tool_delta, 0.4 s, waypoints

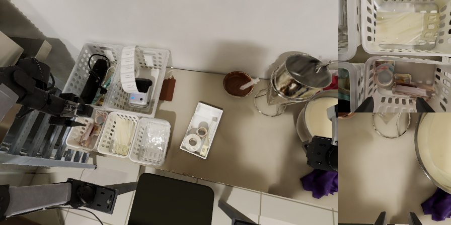R 323 467 70, 9 91 40, 98 0 -20, 26. L -348 528 191, 31 95 -2, -18 3 -98, 49. Camera 671, -9 93 35, 100 10 0

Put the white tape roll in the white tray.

R500500500500500500501 L492502517494508502501
